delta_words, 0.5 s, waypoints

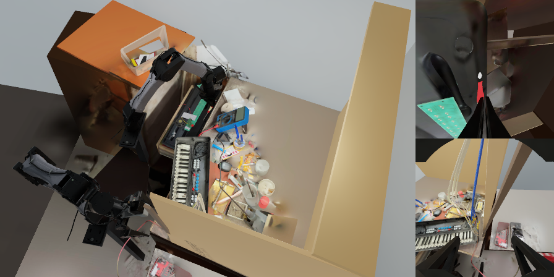R -187 949 271, 83 53 -14, -17 0 -99, 92. L 27 1329 1023, 19 97 -13, 86 -22 -45, 4. Camera 1355, 0 86 52, 100 0 0

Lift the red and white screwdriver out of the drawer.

R right 0 tipaway 0 L right 10 up 1 near 4 tipright 3 close 1
